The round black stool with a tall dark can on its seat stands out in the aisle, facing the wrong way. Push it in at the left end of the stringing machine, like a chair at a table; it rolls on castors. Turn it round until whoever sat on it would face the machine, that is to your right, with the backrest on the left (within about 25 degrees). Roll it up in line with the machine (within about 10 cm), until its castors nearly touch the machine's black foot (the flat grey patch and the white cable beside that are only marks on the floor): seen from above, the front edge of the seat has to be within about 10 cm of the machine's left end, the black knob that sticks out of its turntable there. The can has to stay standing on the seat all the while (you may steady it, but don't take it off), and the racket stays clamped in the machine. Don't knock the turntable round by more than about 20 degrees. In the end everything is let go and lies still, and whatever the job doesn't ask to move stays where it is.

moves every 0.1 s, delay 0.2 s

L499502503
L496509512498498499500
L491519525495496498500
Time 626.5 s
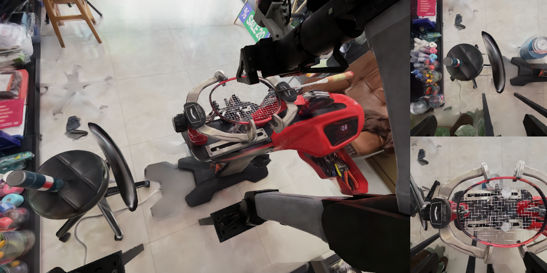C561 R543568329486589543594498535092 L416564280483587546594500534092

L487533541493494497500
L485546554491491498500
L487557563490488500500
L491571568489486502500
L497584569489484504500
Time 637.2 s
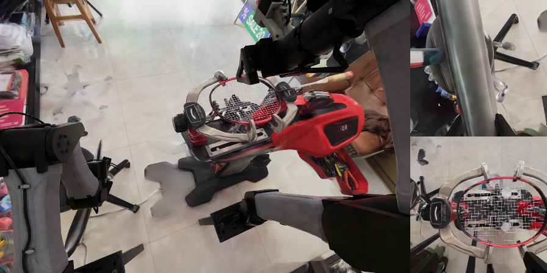C561 R543568329486589543594498535092 L418697290455583533586550492033

L531509488498557485490
L533508484497557485490
L535507482497558485490
L538508484497558484490
L541510487497556484490
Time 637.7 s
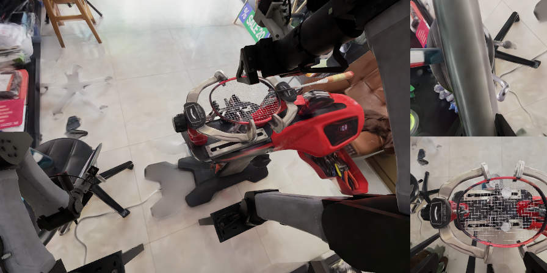C561 R543568329486589543594498535092 L404697284464583543580551468033

L548511494497552483490
L553510495497549483490
L558511496497546482490
L562512494497544481490
L565511492497540481490
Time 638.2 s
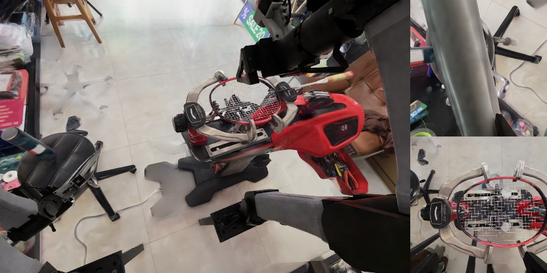C561 R543568329486589543594498535092 L392696281473584547568551448034

L565508490497537481490
L574508489497538479490
L573507488496536479490
L572508491497532481490
L572510494498530481490
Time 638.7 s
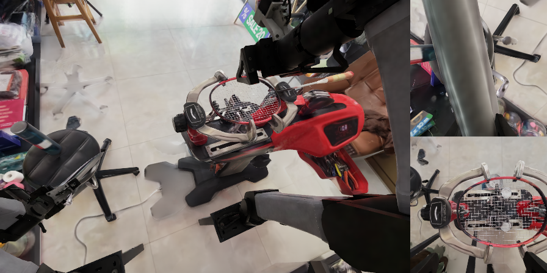C561 R543568329486589543594498535092 L389696280479585549561550439034

L568507493498530481490
L564507491498530482490
L562507491498529482490
L560507491497527482490
L558508492497526483490
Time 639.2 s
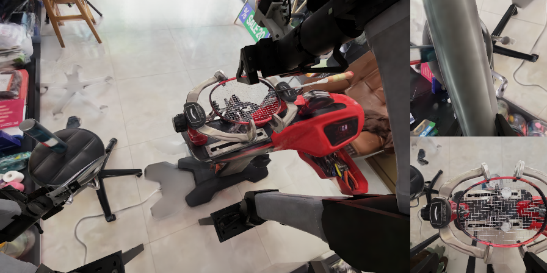C561 R543568329486589543594498535092 L390696280484585549556549433034

L558508492497524483490
L558506490497522484490
L558505489497520484490
L558505488497519484490
L500500500500500500490
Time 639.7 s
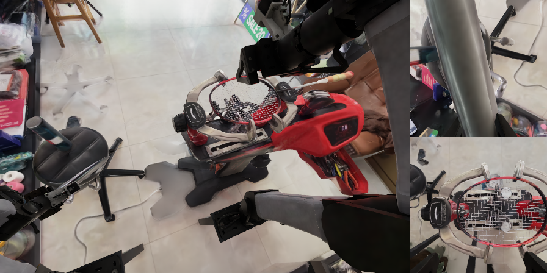C561 R543568329486589543594498535092 L390696280489586550552548429034

hold
L504499501
L506499500
L507499500
L507500500
L507500500
L507499500
L507499500
L507500500
L506500500
L505499501
L505499501
L504499501
L503499501
L502499501
L502499501
L502499501
L502499501
L502499501
L502499501
L502499500
L502499501
L502499501
L502499500
L502499500
L502499501
L502499500
L502499500
L502499500500501499527
L502499500500501499527
L501499503502501499518
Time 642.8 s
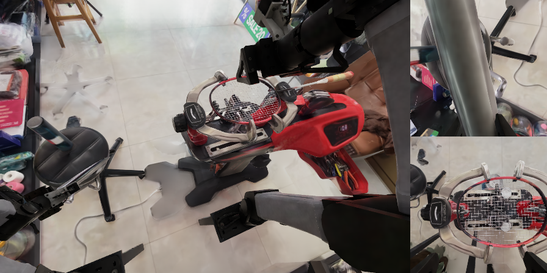C561 R543568329486589543594498535092 L390696280489587549552547429038

L494496511505501501500
L494496511505501501500
L495497510505501501500
L498487507504497500532
L500478505503493500532
L501463503500486500517
